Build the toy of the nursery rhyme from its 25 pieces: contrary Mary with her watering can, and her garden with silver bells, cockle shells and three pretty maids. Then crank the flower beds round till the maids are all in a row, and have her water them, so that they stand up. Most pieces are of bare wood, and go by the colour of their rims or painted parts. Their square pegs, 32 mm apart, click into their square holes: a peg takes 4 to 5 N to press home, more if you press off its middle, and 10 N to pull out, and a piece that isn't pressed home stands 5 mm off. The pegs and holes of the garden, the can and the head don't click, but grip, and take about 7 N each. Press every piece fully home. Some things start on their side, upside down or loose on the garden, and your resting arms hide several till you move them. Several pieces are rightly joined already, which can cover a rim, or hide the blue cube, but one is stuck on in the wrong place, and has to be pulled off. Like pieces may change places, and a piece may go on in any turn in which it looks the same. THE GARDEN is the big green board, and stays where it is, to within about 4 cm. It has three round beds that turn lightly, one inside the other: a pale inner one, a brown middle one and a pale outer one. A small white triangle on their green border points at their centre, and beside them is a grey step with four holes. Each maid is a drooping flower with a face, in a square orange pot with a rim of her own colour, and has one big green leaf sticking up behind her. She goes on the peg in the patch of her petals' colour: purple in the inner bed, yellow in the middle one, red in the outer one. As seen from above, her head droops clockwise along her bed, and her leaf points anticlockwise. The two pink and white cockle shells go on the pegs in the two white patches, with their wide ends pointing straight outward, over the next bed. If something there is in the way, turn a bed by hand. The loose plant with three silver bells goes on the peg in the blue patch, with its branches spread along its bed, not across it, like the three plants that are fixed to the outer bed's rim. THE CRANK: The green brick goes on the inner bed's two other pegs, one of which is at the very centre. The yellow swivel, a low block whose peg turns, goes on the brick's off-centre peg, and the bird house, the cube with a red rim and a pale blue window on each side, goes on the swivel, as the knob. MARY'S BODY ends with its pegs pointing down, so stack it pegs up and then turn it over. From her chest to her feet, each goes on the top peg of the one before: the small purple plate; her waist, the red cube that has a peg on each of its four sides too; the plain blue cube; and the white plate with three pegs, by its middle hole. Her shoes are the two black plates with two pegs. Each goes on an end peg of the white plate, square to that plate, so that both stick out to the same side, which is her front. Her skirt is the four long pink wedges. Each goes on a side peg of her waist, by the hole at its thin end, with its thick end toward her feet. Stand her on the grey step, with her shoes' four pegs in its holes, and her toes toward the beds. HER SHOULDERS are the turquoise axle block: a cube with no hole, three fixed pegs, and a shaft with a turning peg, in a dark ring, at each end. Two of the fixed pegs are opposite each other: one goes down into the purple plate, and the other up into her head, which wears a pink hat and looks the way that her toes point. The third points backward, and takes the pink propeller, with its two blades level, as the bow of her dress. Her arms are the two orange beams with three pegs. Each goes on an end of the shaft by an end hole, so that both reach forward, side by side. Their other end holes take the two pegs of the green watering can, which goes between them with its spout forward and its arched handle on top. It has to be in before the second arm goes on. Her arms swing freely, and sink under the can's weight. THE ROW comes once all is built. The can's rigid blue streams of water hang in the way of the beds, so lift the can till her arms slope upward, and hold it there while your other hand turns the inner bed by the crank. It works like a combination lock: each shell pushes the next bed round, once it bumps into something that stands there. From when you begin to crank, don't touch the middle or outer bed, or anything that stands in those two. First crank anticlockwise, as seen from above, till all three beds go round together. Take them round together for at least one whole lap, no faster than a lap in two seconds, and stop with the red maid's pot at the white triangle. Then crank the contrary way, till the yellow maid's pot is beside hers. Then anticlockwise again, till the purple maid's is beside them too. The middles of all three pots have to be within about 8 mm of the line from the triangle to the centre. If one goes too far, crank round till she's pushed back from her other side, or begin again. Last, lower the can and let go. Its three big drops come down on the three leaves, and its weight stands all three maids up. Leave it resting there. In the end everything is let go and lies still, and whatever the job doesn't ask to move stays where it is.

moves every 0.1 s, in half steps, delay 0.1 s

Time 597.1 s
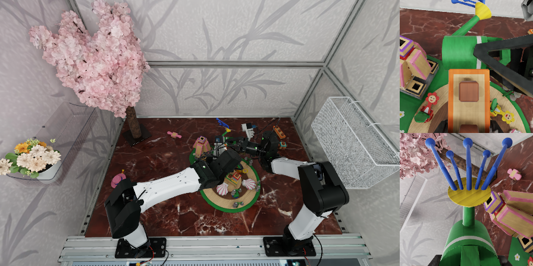C550 R532673382407509536524589540045 L527670361523554581597479486031

L502522506
L502524506497498505490
L502524506497498505490
L501524507497498505490
L499524506497500505490
L499526506495500507490
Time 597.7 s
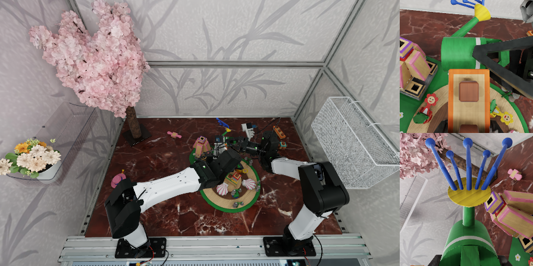C550 R532672382407508536524589540045 L527669361524554581597478486031

L499526506495500507490
L499526506497500505490
L501526504497500505490
L501526504497500505490
L499526506495498507490
L499526506495498507490
L499526506497498505490
L499528506495500507490
L498530504495500507490
L498530504495500507490
L498530504495500507490
L498530504495500507490
L498530504495500507490
L498530504495498507490
L498530504495500507490
L500528503495500507490
L500526503495500507490
